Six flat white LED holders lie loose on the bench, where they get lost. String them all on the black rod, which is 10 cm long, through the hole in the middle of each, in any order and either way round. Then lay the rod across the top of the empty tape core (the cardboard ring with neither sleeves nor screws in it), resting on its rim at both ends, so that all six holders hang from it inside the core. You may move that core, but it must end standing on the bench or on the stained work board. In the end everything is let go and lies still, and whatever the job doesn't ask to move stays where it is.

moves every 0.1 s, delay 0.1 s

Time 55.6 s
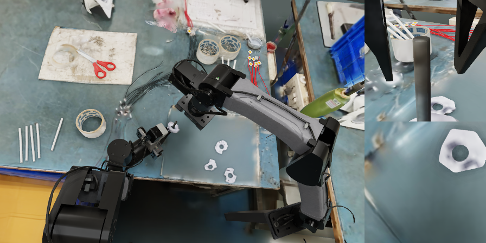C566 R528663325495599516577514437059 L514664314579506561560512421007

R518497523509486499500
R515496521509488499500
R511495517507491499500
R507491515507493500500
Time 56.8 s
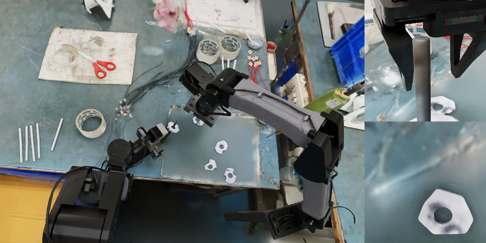C566 R535672330498598518586511450059 L514664314579506561560512421007

R504500506
R504500506
R504500506
R504500506
R504500507
R504500506
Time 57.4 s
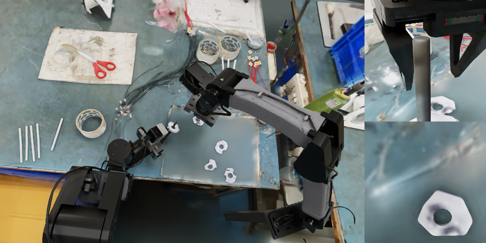C566 R536672330499598518587510451059 L514664314579506561560512421007

R503500505
R501499503
R501499503
R500499503
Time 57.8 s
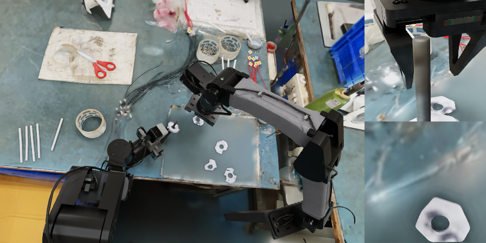C566 R537672331500598518587510452059 L514664314579506561560512421007

R500499502
R500499503
R500499503
R500499503
R500499502
R500499503
R500499502
R500499502
R500499502
R500499502
R500499502
R500499502
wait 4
R500502500
R500505500499500499500
R500506500
R501508499
R501508499498499498500
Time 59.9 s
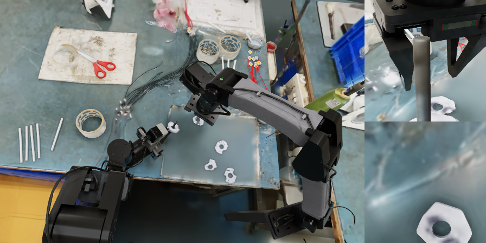C566 R537674332500598519587509452059 L514664314579506561560512421007

R501506499
R501508499
R501508499498499498500
R501506499
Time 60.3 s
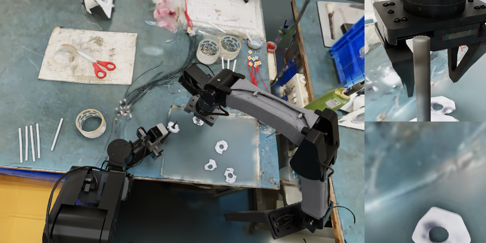C566 R537676332501598517588507452059 L514664314579506561560512421007

R501508499
R501508499498500498500
R501506499
R501508499
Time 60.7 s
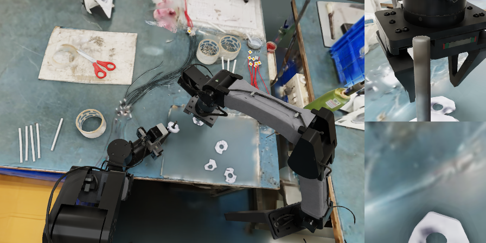C566 R537678331503599516588505453059 L514664314579506561560512421007

R501507499498500498500
R501505499
R501507498
R501506499499500498500
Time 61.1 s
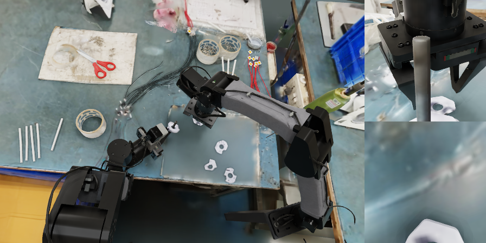C566 R537681331505599515588503453059 L514664314579506561560512421007

R501505499
R501507498498500498500
R501508498
R501507498
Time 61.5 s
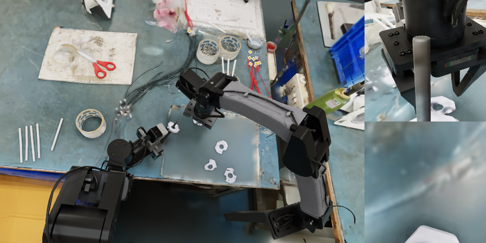C566 R538683331506599514588501453059 L514664314579506561560512421007

R501506498498500499500
R501508498498500498500
R502509497497500498500
R502508497498500498500
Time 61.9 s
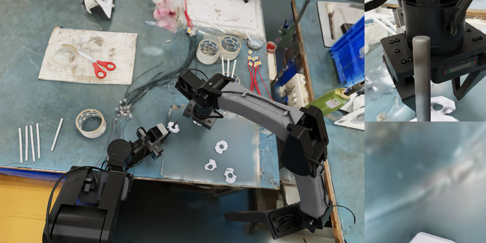C566 R538685331507599513588500453059 L514664314579506561560512421007

R501505498498500498500
R500500500500500500500
hold
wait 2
R501500499500500500495
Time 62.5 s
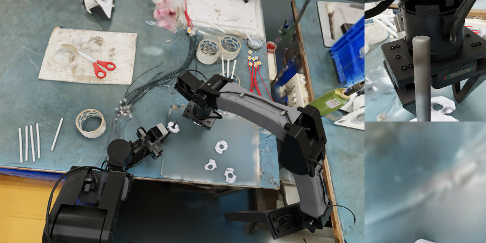C566 R538686331507599513588499453059 L514664314579506561560512421007

R501500499500500499495
R501500499499500499492
R501500498499500499492
R501500498499500500492
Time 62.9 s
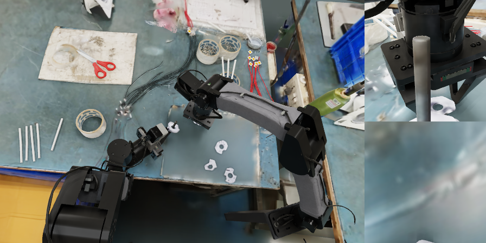C566 R538686331507599513588500453051 L514664314579506561560512421007

R501500498499500500492
R501500498499500499492
R501500498499500499492
R501500498499500500492
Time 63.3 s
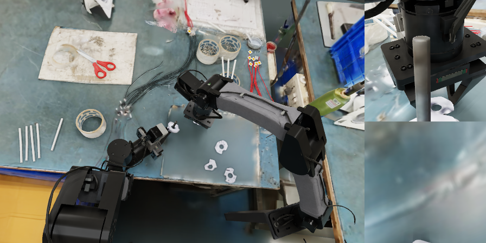C566 R538686331507599513588500453043 L514664314579506561560512421007

R501500498499500500495
R501500498499500499506
R501500498
R501500498
